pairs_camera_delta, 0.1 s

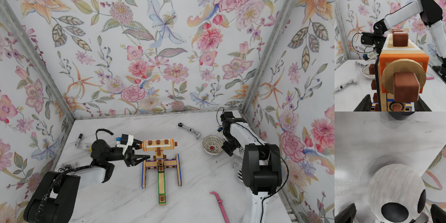R 373 190 915, 50 53 69, 73 -69 0, 92. L -84 166 737, 100 -10 -1, 6 72 -69, 54. Camera 866, -2 -70 -72

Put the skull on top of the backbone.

R: position x=-3 y=-28 z=-45 rotation rx=-0.8 ry=-5.1 rz=+5.2 grip=-12 | L: position x=+0 y=+0 z=+0 rotation rx=+0.1 ry=+0.1 rz=+0.0 grip=-1
